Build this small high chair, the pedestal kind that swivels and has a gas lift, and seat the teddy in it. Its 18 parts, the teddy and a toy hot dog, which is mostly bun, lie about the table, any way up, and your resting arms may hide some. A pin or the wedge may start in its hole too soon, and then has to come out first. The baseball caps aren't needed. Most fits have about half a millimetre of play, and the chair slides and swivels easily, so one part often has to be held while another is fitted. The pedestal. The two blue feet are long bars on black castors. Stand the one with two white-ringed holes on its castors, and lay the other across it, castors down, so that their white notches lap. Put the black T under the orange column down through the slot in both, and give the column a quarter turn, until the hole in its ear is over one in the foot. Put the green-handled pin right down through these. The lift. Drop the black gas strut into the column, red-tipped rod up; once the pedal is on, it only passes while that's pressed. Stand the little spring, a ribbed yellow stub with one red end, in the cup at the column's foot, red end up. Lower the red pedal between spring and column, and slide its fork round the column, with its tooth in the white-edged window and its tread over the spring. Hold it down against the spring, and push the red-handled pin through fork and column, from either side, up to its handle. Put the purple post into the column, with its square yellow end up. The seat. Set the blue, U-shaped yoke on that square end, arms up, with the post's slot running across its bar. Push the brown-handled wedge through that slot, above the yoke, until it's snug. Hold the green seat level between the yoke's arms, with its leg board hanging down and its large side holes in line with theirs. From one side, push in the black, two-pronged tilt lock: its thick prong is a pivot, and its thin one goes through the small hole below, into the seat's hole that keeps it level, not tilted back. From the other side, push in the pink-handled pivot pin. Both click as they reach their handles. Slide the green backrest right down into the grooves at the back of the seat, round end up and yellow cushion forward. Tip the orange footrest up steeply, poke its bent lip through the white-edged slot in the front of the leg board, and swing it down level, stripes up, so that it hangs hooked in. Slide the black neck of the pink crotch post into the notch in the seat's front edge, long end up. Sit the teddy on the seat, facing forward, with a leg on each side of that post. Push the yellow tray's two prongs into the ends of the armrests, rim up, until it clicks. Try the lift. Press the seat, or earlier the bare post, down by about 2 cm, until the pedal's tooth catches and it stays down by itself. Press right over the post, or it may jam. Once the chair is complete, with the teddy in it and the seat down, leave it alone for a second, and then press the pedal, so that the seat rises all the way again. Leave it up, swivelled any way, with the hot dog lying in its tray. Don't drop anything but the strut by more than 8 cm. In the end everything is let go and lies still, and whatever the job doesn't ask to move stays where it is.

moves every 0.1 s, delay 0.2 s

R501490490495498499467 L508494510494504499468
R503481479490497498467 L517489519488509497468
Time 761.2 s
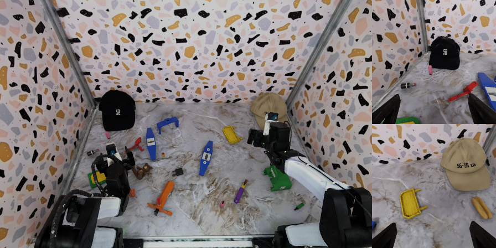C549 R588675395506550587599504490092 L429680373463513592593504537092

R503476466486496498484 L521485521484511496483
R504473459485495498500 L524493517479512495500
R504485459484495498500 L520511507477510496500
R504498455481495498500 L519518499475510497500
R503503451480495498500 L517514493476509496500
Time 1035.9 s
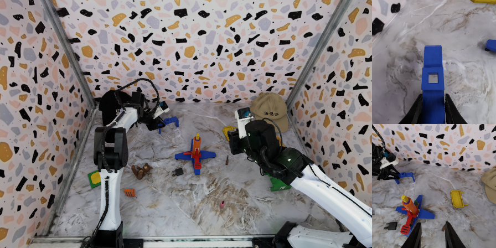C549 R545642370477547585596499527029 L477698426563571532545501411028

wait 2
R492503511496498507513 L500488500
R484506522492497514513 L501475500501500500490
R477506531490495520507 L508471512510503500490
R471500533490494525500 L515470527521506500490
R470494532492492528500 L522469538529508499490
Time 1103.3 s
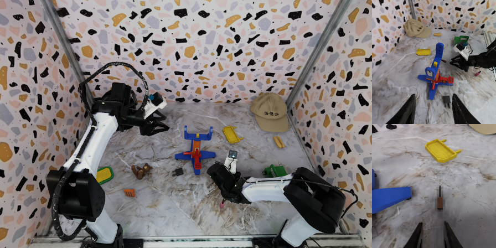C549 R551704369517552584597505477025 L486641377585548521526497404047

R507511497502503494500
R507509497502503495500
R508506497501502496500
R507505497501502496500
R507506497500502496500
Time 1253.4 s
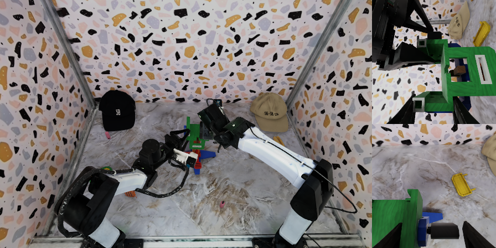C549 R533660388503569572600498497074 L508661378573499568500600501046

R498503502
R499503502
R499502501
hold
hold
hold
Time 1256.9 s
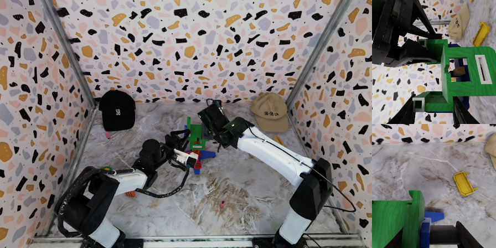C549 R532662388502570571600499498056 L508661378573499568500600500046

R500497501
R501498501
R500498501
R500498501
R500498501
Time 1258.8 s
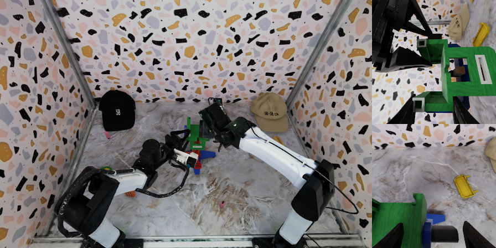C549 R532659389500568573600501499075 L508661378573499568501600500046

R501502491498501498500 L500499500501500500521
R501495483498501498500 L500499500501500500521
R502488478498501498500 L494501491500501500515
R501479474 L487503482499502500500
R501476466499499501500 L479503481492504500500
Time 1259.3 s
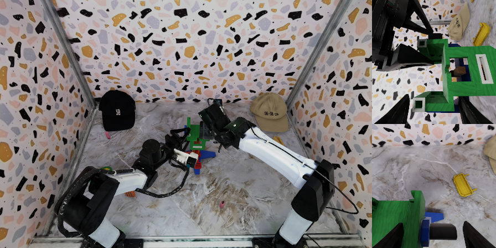C549 R532659386502570571600498499075 L508661378573499568501600500065

R502479458498498501500 L477496484487505498500
R503488465497498500500 L485496489487506498500
R504503464496496499500 L495505493483506498500
R505516463494495498500 L501512498479507499500
R504524458493493497500 L501508503479506498500
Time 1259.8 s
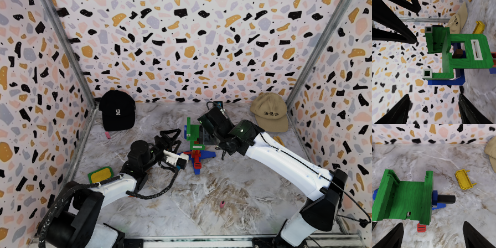C549 R530650374496569572600501504075 L498660374573504568502600491065

R502525456493491498500 L499499505480505497500
R503527457492490499500 L500498503480505496500
R504528459492491500500 L501499502479505497500
R503530461493491501465 L501499501479504496500
R502531462493490501465 L501499500478504496500
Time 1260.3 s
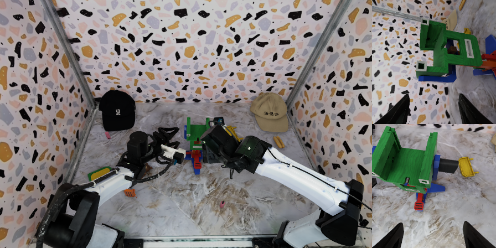C549 R532659358492575566599497515075 L497662378575518564504595469065

R502532464493491501482 L500501499478504496500
R503532465493491501500 L500501499478504496500
R505533466493491501500 L500501499477504495500
R506534467493491501500 L500502498477504495500
R507535468493491501500 L500501497477503495500
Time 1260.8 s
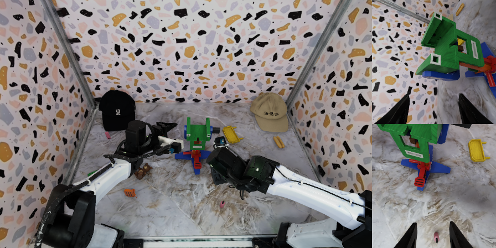C549 R534670344485579560596497528040 L495659380576527559507586450065

R507536468493491501500 L500499495477503495500
R507536469494491500500 L500498494477503495500
R508537470494491500500 L499497494477503494500
R509539472494491500500 L499497493477503494500
R510538474494492500500 L499497492477503494500
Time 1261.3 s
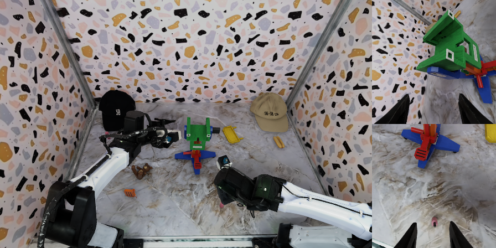C549 R539684331479583552592499539040 L493656382578537551512571431065

R510540476494492499500 L499495490476502494500
R510541479495492499500 L499493489475502493500
R508536483496494499500 L500494489478502493500
R504523488497496500500 L499493488475502492500
R498511493498497501500 L498492486473501492500
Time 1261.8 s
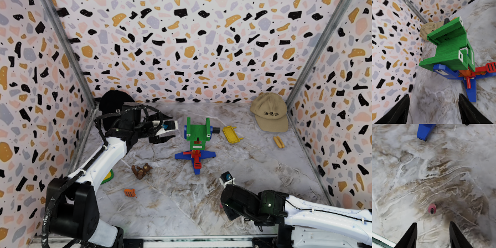C549 R544698324478585547589498545040 L491653383579543545516555418065

R498506495498498501500 L497487485471501491500
R500507495497498500500 L497484483470500490500
R501508494497498499500 L497485481470500490500
R502508495497498499500 L498488480471500490500
R503507496 L500491481474501491500
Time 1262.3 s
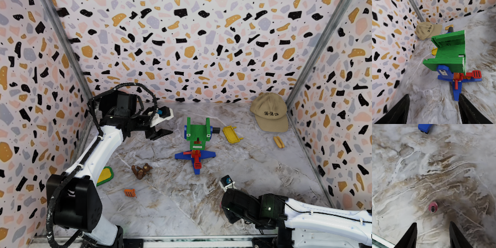C549 R543699323475585546588500547040 L488647382581548535524527407065

R502505497 L502495483480502493500
R501502498 L502494485484502494500
L501492486486502494500
L500488488487501494500
L500487489487501494500
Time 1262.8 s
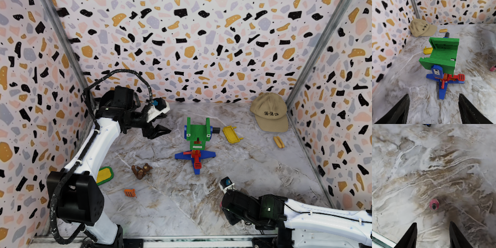C549 R543700322475586544588500548040 L487645380582550528526510404065

L501488489488501494500
L503492490490502495500
L503495490492502496500
L504495491494503496500
L504495492496503496500
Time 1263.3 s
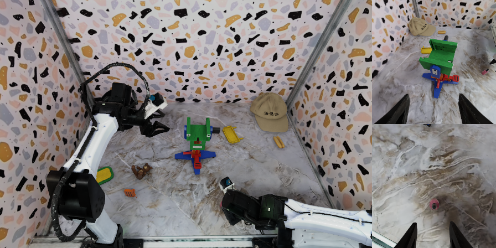C549 R543700322475586544588500548040 L486643379583550525529501404065

L504494492496503496500
L504494493497503496500
L503495494497502497500
L502497496498501498500
L501498498
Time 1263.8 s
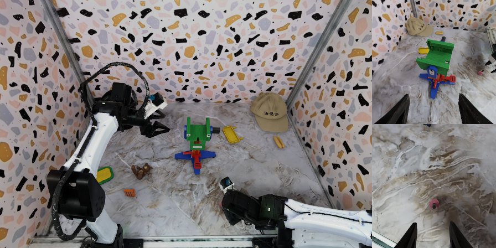C549 R543700322475586544588500548040 L486642378584549523527498404065

hold
hold
hold
hold
hold
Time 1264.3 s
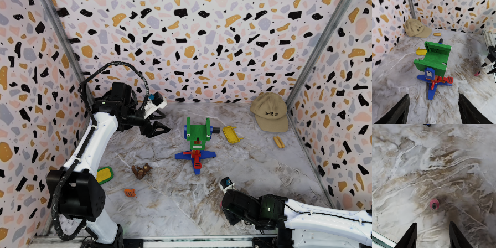C549 R543700322475586544588500548040 L486641377585548521526496404065

R498508506500503501500
R495515510501505501500
R494514511501505501500
R492512512501506502500
R490508514502506504500
R491510513502505503500
R493509512502505503500
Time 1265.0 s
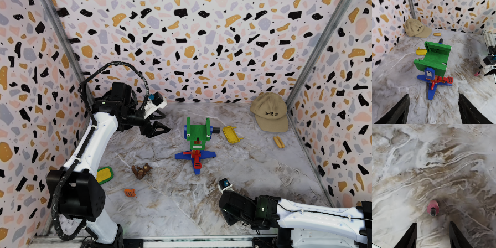C549 R543706324478587544589499545040 L486641377585548521526496404065

R494505510502504503500
R494504510502504503500
R495505510502503502500
R497508510501503501500
R498508509
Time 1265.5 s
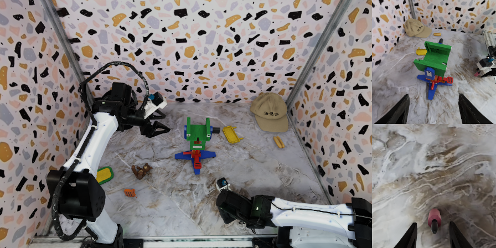C549 R541709326478587545590500544040 L486641377585548521526496404065

R497505508
R496502506
R496500505
R497501504
R498501504
